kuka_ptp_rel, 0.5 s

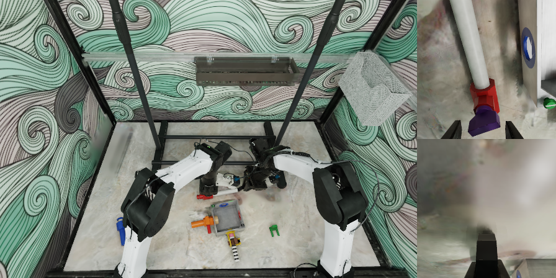R joints 23 118 79 -47 -22 103, 341 -95 33, -7 38 -92, -98 -18 0, 14. L joints -37 119 92 -64 -1 52, 314 63 70, 1 0 -100, -100 1 -1, 39. Camera -52 74 844, 63 -1 -78, -1 -100 1

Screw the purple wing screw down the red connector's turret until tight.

R: GRIP(0.0)
L: PTP_REL {A1 0.18, A2 -0.22, A3 -0.38, A4 0.51, A5 0.12, A6 -56.16}
L: GRIP(40.0)
